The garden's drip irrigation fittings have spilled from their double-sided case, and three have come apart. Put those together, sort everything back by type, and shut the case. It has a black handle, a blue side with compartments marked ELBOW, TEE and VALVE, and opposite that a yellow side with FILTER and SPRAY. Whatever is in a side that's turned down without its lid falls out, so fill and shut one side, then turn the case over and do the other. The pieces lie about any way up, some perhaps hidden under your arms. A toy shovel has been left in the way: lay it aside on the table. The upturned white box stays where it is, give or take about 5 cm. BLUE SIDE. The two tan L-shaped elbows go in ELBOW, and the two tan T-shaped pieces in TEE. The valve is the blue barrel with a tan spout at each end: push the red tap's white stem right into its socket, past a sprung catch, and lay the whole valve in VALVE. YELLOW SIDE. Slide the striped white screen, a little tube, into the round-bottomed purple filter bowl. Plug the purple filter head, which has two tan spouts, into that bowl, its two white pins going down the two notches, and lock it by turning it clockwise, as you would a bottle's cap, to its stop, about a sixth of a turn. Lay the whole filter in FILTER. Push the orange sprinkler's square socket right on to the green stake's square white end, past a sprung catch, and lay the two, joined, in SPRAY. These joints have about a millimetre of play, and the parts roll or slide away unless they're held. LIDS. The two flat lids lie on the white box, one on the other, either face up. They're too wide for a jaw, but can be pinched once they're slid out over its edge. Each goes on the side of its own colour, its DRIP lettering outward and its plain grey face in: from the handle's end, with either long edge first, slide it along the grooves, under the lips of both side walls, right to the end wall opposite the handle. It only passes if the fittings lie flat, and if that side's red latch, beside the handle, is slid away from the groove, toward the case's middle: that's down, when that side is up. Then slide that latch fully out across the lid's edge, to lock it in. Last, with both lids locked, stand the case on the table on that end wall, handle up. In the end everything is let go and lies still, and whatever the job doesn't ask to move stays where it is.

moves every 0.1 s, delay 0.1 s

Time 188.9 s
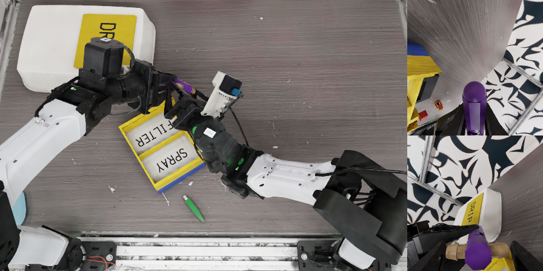C571 R486672339458516590560578514078 L481676344567561542517432571023

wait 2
R504499495500501500500
R508498490500502500500
R513497481 L498506495499502503490
R515496473500501499500 L496511491498504506490
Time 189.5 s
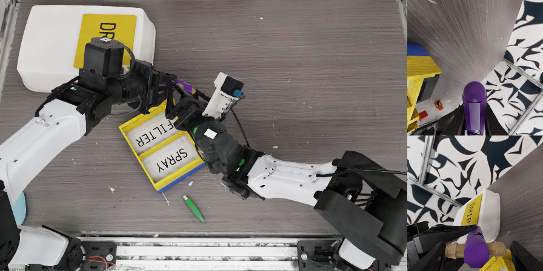C571 R488672338460516590561578513078 L481677344567561542517432572023

R521507470499500492500 L486518477498515518490
R527521470498500484500 L477524464498525530490
R538537469496501472500 L471518462501536541490
R545546468495501464500 L469510465503543548490
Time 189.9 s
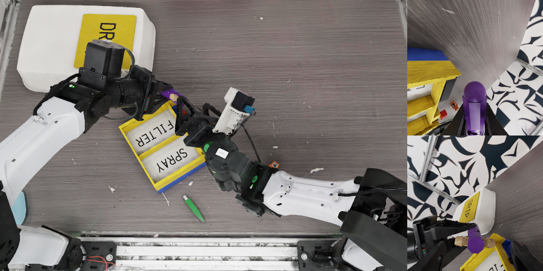C571 R494673329461518590566574514078 L477681339561572533536437569023

R550543466494501462500 L471505471504546551490
R553539466495501463500 L471503474504547553490
R555535465495501464500 L473503475503546554490
R557535464495501465500 L472501479503545554490
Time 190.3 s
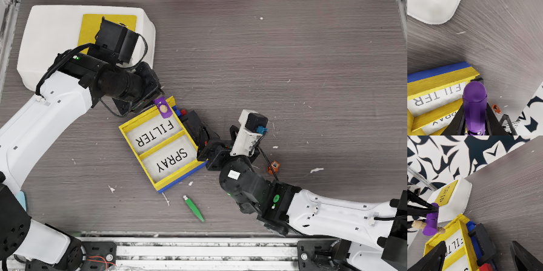C571 R507682318468532589585552511078 L472680336534591522582459540023

R559534465495502466500 L473499483504544554490
R562534465495503466500 L473496486505543554490
R564533466496504468500 L475494489506543554490
R566532466497504469500 L476492491507542554490
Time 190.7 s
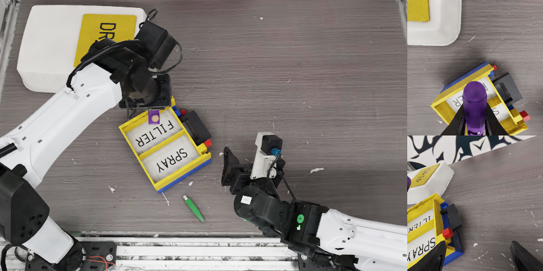C571 R521688307477542588595529511078 L470680333499597523600502498023

R561529469498503473500 L480492493507541553490
R556526472499502476500 L483492494508540552490
R542525481499500482500 L485499492506535547490
R531525488499499486500 L487506490505531543490
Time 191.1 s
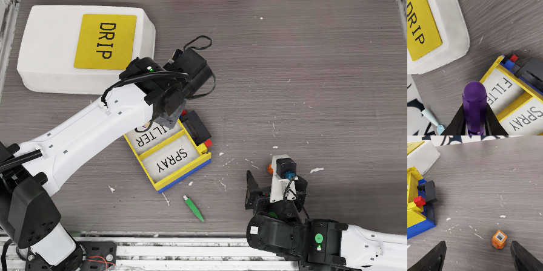C571 R533694297483548586599510513078 L469679331469587539581545462023

R525522497500501489500 L489511490502522531490
R519518502500502491500 L491514489499515522490
R514511503501502493500 L492508493499508514490
R510507502501501495500 L493503496500504510490
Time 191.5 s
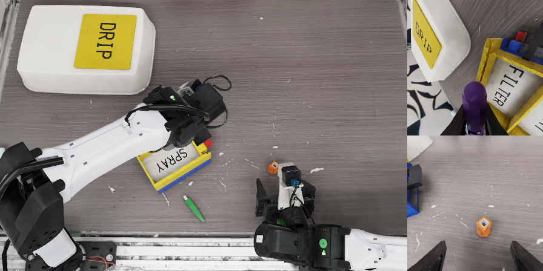C571 R539700295486550585599503514078 L467684327457577548556564447023

R508505501501501496500 L494498498501503508490
R508505501500501495500 L494497497500503507490
R509505501500501495500 L494498496500503507490
R509505501500501495500 L494498496499502507490
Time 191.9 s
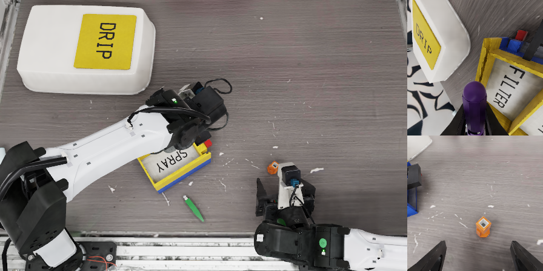C571 R539700295486550586599503514078 L467685327457576549554565447023

R508505500500501495500 L494498496499502506490
R507504500500501496500 L494498497499501505490
R505502500 L495498498499501503490
R504501500 L497499498
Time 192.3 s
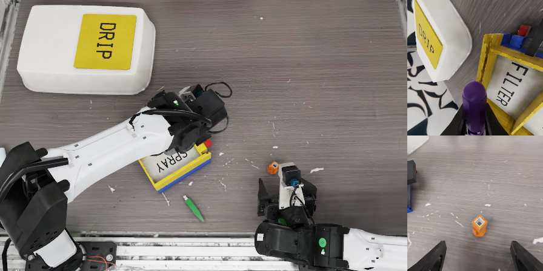C571 R540701295488551585599500514078 L466684327454574550550568446023

R502500500 L499500498
hold
hold
hold
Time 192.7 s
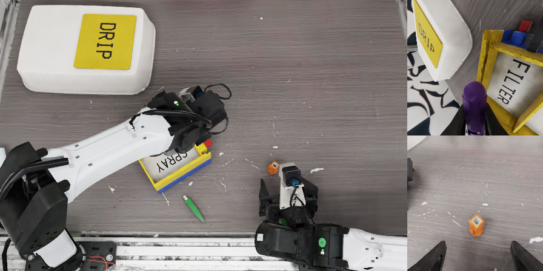C571 R541701295489551586599498514078 L465684326453573549549568446023

hold
hold
L508505504507498493490
L515511508513497487490
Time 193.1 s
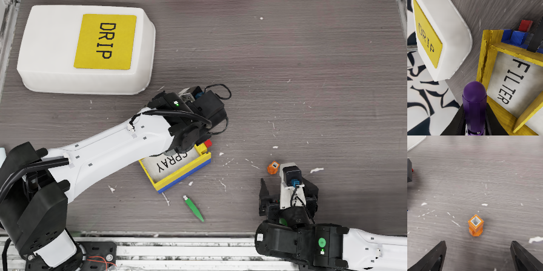C571 R541701295490550586599498513078 L465685326453573549549568445023

L516518507514497486490
L515518507514497485490
L510513506510498489490
L506510505507498493490
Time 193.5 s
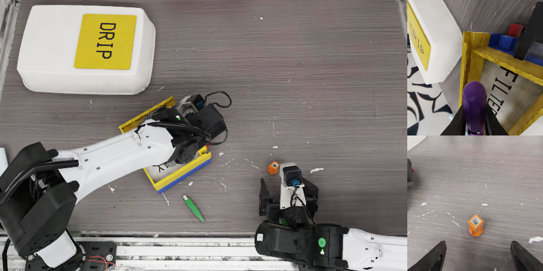C571 R541701295490551586599498513078 L467693325456573553553568450023

L505505505505498495490
L503503504504498496490
L503502503503499497490
L503501503503499497490
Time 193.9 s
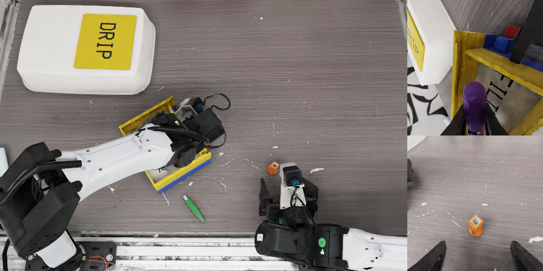C571 R541701295490551586599498513078 L467696325458573554554568451023

L504499504503499497490
L504499504503499497490
L504498504503499497490
L504498504503499497490
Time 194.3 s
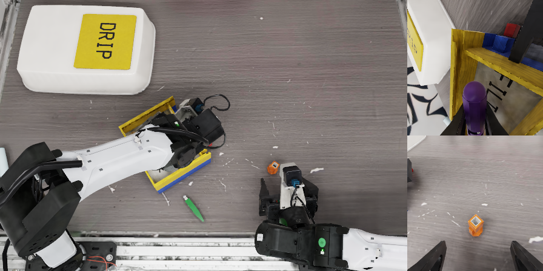C571 R541701295490551586599498513078 L467696325458573554554568451023

L503498503502499498490
L502499502
L502499502
L501499501
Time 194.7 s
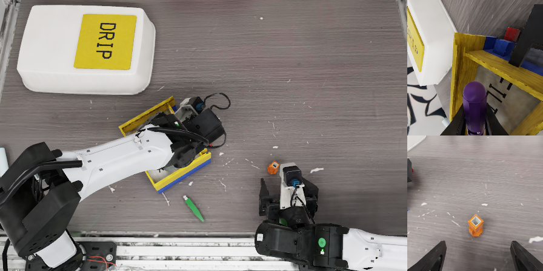C571 R541701295490551586599498513078 L467696325459572555556568453023

L501499501
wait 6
L501499501500500500514
L501500500500500500511
L500500500500500500509
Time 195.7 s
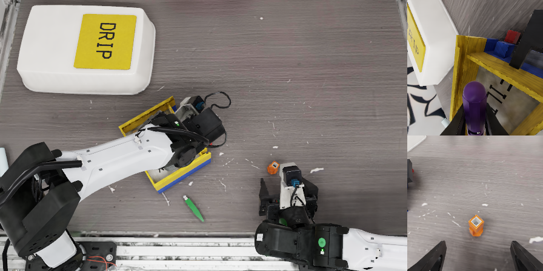C571 R541701295490550586599498513078 L468696326459572556556568453029

hold
hold
L499502499
L498501498
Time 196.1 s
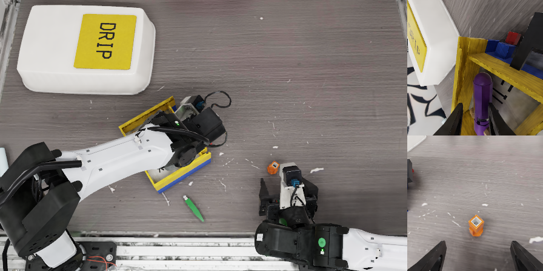C571 R541701295490550586599498513078 L468695326459572556556568454033

L496502496498500502500
L493493494497500503500
L490485492495500505500
L492471488492504506500
L495459486490508506500
L499460464482524508500
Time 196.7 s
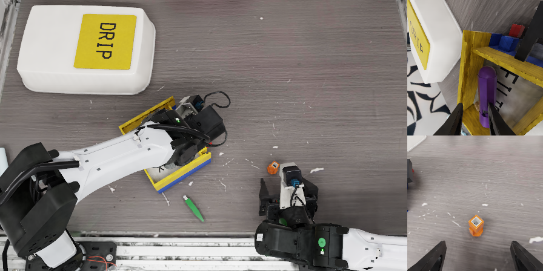C571 R541701295490550586599498513078 L466691325456572554553569451033

L502468442474539511500
L506483426468548514500
L507497422466551516500
L513510427466551517500
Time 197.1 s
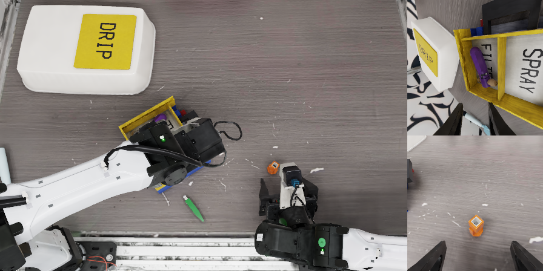C571 R541701295490550586599498513078 L471679311471579554526561425033

L518516430467551517500
L526519435468553516500
L531522438468554515500
L539528446469553514500
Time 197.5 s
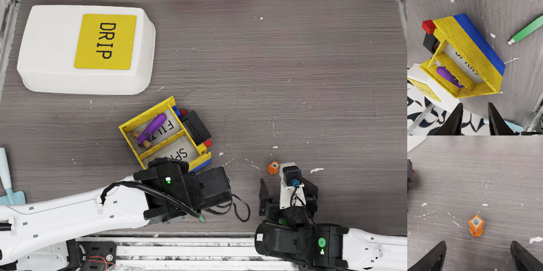C571 R541701295490550586599498513078 L479682291483589543474538411033

L546533453470553513500
L544540467475544510500
L540543478480535507500
L522537489486521505500
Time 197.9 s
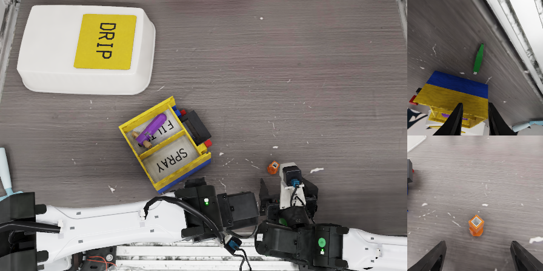C571 R541701295490550586599498513078 L491692279485595528432511427033

L509529494491510504500
L502516495494504501500
L499510494495502501500
L496508494495502501500
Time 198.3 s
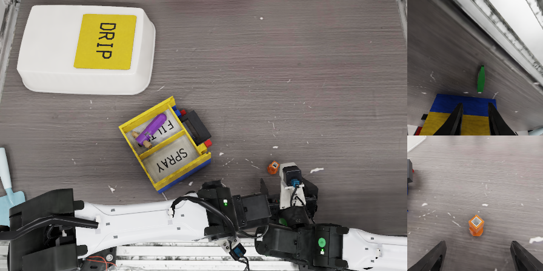C571 R541701295490550586599498513078 L495700279485596525424505435033

L495508494495502502500
L495508494495502502500
L495507493495501502500
L496506494495501502500
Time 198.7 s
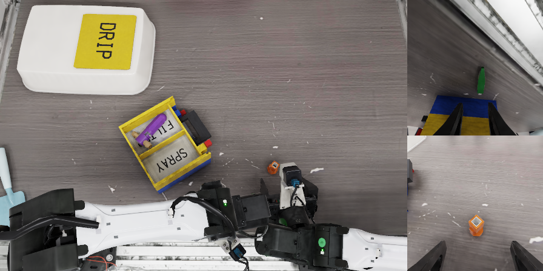C571 R541701295490550586599498513078 L495700278485596524424504436033

L497504496496500501500
L498502498
L498501500
hold
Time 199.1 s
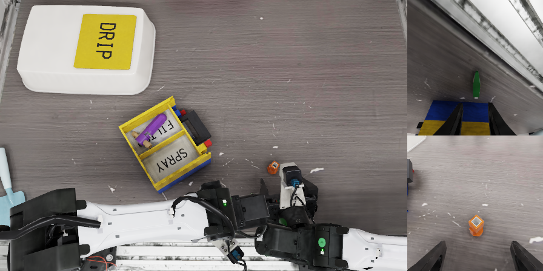C571 R541701295490550586599498513078 L494701277484597520423501436033

hold
hold
hold
R500500500500500500471
R500500500500500500471
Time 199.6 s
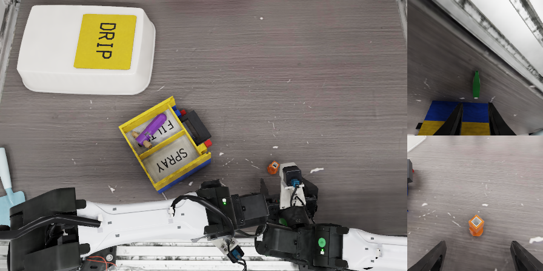C571 R541701295490550586599498513072 L494701277484597520423501436033

R500500500500500500483
hold
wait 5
L505506500497502495500
L511513501494505490500
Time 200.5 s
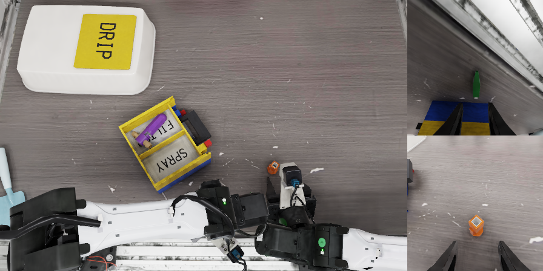C571 R541701295490550586599498513049 L494702277484597520423500436033

L508519503493504489500
L508519505493503488500
L507514504496502490500
L507510503498501492500
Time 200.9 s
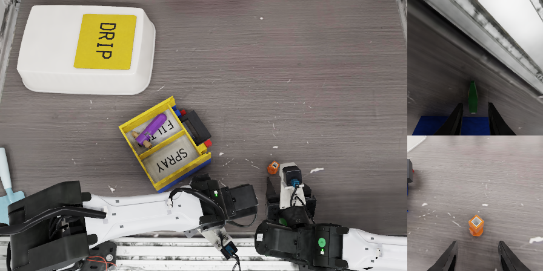C571 R541701295490550586599498513049 L491709278486598513423498436033

L507505501500501494500
L505502500500501496500
L505500500500501496500
L505499500500501497500
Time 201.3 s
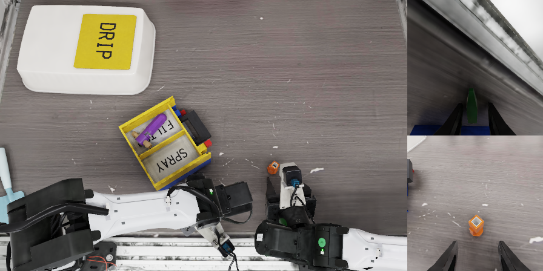C571 R541701295490550586599498513049 L491712279488598512423498437033

L506498500500501497500
L506498500500501497500
L506498500500501497500
L506498500500501497500
L506498500500500497500
L506498500500500497500
L508497500500500497467
L510496500500500497467
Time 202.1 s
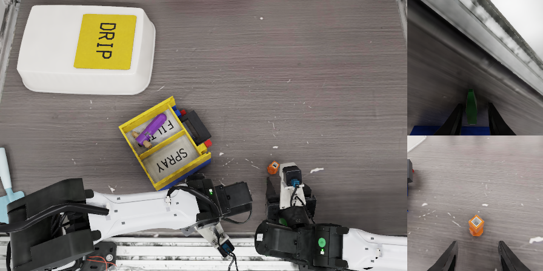C571 R541701295490550586599498513049 L491712279488599513423499437024

L507496500500500498487
L506496500500500499490
L503497500500500499490
L503497500500500500490
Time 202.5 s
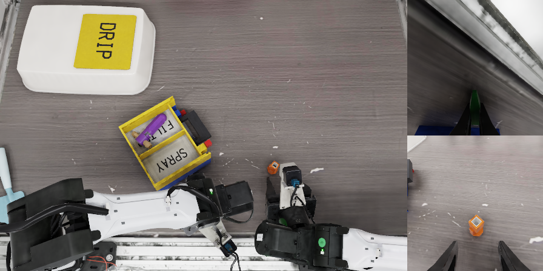C571 R541701295490550586599498513049 L493712279490599512423500437011

L502498499
L502497500
L501498500
hold
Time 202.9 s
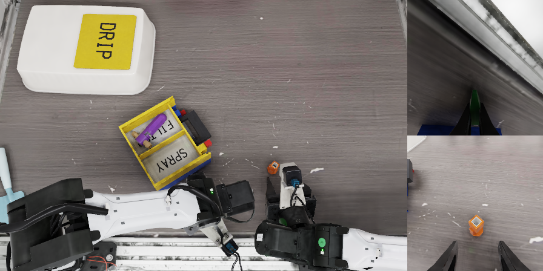C571 R541701295490550586599498513049 L494712279492599513423502437011

L497500499
L496501499
L497501499
L498501500
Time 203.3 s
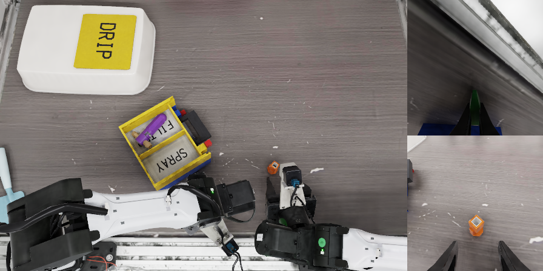C571 R541701295490550586599498513049 L493711279491599512423501437011

hold
hold
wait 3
L497486493495502499490
L495472487489504498490
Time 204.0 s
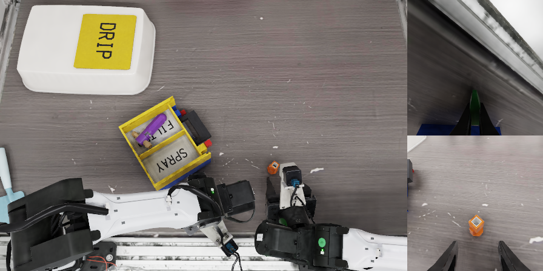C571 R541701295490550586599499513049 L493711279490599512422500437011

R496499500500498501500 L502448486480505483490
R492498500500497502500 L510427489472504468490
R485498506501495504500 L511415496468502455490
R480498510502494506500 L512413498466502449490
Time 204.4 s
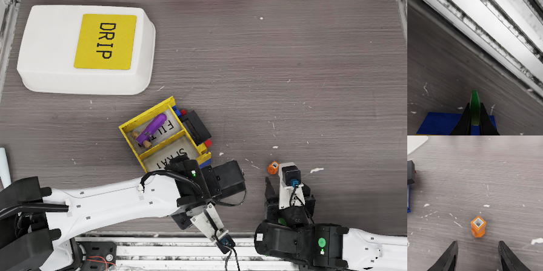C571 R540701296488550586599499514049 L493698278507600494423502436011

R483503517502494506500 L507420500466502449490
R487508519501495504500 L504422502467501449490
R494512518500496502500 L502430506473499457490
R496512514500497501500 L499434510479498463490
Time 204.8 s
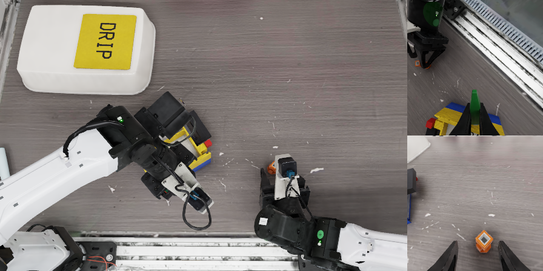C571 R538702302487548587599502514049 L492676285550580469433513427011

R500512508499498499500 L501448511490499475490
R504513504498499498500 L502463511497499485490
R503509501 L503479505499500492490
R503507499 L502489500499501495490
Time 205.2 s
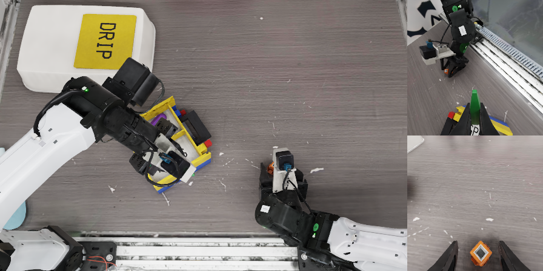C571 R539705305490548587599499512049 L492663291568564465441520422011

R501505498 L502493498498501496490
R501505498 L502493498499501496490
R501505497 L502493499499501496490
R501505497 L502492499500501496490
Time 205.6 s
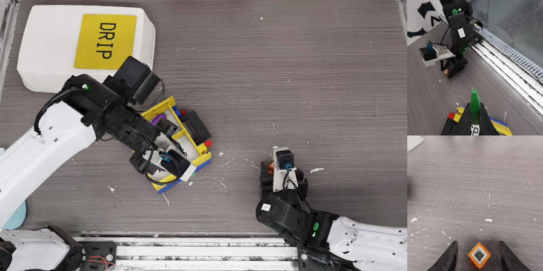C571 R539705305490548587599499512049 L492663290568564464440519422011

R501505497 L502493500500501496490
R500503499 L502495500
L501497500
hold
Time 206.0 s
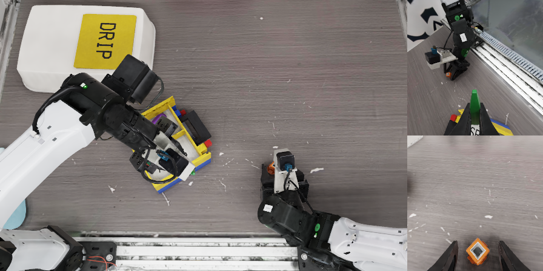C571 R539707305488549586599499514049 L492661290570562463440521422011

hold
hold
hold
hold
R501500500500500499460
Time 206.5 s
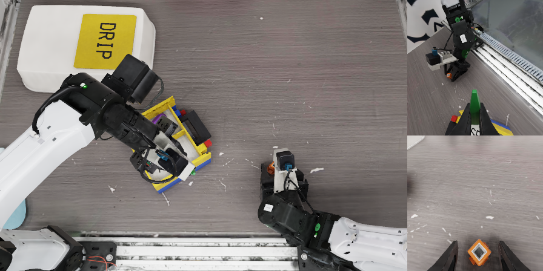C571 R539706305488549586599500514049 L492661290570561463440521423011

R501500500500500499460
R501500499500500499471
R501500499500500500479
R501500499500500500479
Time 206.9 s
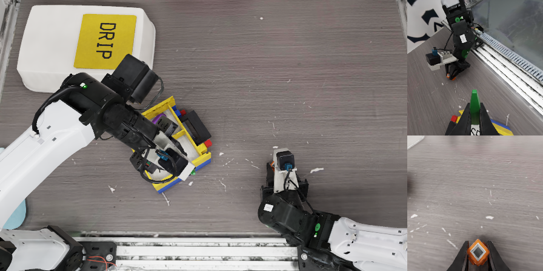C571 R539706305488549586599500514022 L492661290570561463440521423011

R501500499500500500479
hold
hold
hold
hold
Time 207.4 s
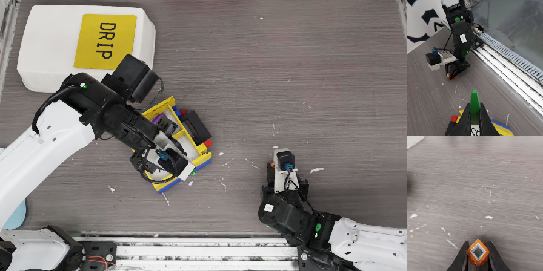C571 R539706305488549586599500514022 L492661290570561463440521423011

hold
hold
L493500493499500501490
L487499486497500502490
R504504499498500495490 L482495479496499504490
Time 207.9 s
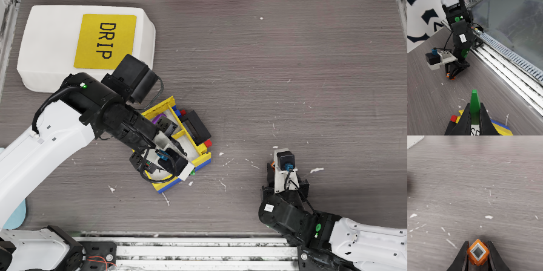C571 R539706305488549586599499514022 L492661290570561463440520422011

R508509497497499491490 L478491473494499505490
R501497495497491488490 L492489478494499506490
R492484493498484486490 L506489486493499508490
R462453490508464493490 L521494498495501506490
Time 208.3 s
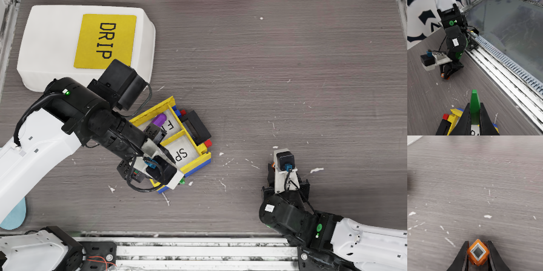C571 R540706304487550586598496517022 L488657285569562461441516421011

R432427490518448501490 L529498507497502505490
R419417486528439505490 L526511514498501504490
R415415483536436507490 L523517518500501503490
R418428478538435506490 L514521517
